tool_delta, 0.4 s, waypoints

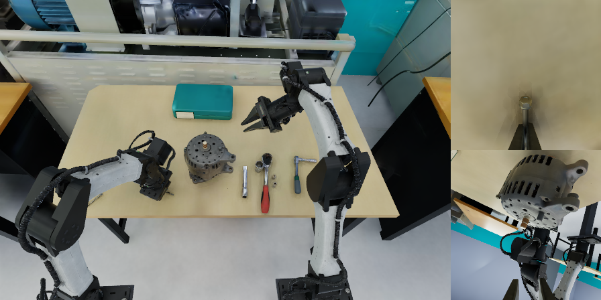R 73 600 501, -78 63 -3, 34 37 -87, 18. L -198 831 405, 8 98 16, 40 -18 90, 3. Camera 844, 2 82 57, 100 -2 0

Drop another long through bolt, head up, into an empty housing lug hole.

R500500500500500500501 L500495450487500501497
